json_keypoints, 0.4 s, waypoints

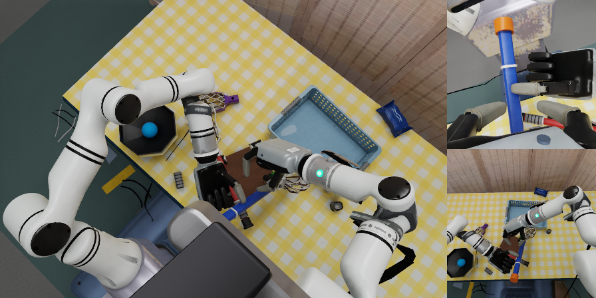R 339 6 327, -80 -1 -60, 19 94 -27, 34, tips -10 72 129, -9 129 136, -15 89 80, -33 88 75, -52 93 72. L 285 -12 284, 6 -92 39, -56 -35 -75, 16, tips -7 80 127, -5 122 135, 5 90 80, 22 91 75, 41 97 72. Camera 210 -18 1110, 17 16 -97, 67 -74 0
{"right": {"points": [434.4, 7.7, 399.0, 333.6, -19.0, 334.0, 343.8, 31.5, 319.4], "thumb": [-10.2, 72.3, 128.8], "index": [-8.9, 128.8, 135.7], "middle": [-15.5, 88.7, 80.4], "ring": [-33.3, 87.9, 75.4], "little": [-52.4, 93.3, 72.2]}, "left": {"points": [278.1, 98.6, 237.8, 274.9, -18.2, 270.5, 295.3, -5.5, 297.8], "thumb": [-6.8, 80.3, 127.4], "index": [-4.8, 122.0, 134.7], "middle": [4.6, 90.3, 80.0], "ring": [22.4, 91.2, 75.2], "little": [41.0, 97.3, 72.3]}}

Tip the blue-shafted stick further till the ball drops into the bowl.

{"right": {"points": [414.8, 29.5, 378.1, 344.5, -34.1, 298.9, 343.9, 19.7, 277.5], "thumb": [-10.3, 72.8, 128.7], "index": [-8.9, 128.3, 135.5], "ring": [-33.3, 87.9, 75.3]}, "left": {"points": [277.8, 98.2, 237.9, 279.5, -15.8, 276.7, 290.7, -8.7, 291.7], "thumb": [-6.7, 79.9, 127.5], "index": [-4.8, 121.5, 134.5]}}
